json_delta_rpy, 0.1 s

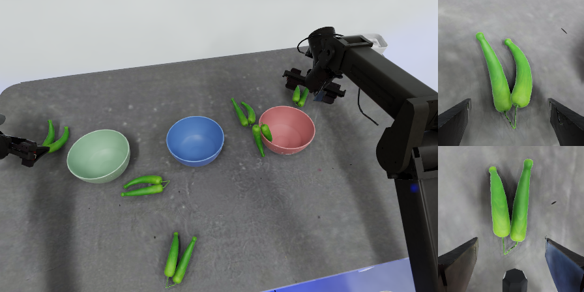R 600 -322 58, 42 -6 -90, -49 -85 -17, 63. L 556 438 52, 56 -35 -75, -52 -86 2, 72. Camera 75 35 607, 57 -11 -81, -18 -98 0

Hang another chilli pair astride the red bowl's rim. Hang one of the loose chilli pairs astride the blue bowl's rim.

{"right": {"grip": 0.73}, "left": {"position": {"x": -0.1, "y": 0.3, "z": 0.3}}}
